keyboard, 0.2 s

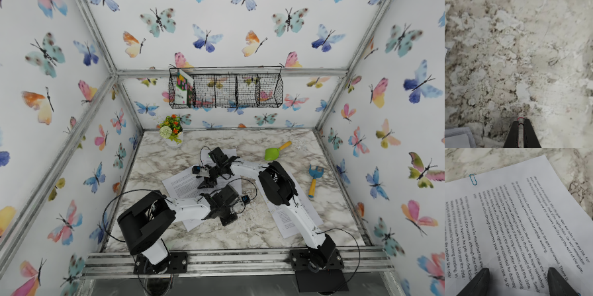R -116 857 477, -76 63 -13, -19 -3 98, 60. L 52 846 303, 44 88 16, 35 -1 -94, 7. Camera 873, 0 77 63, 100 0 0

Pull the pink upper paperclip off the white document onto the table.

R> x1 L> a1 r1 z13
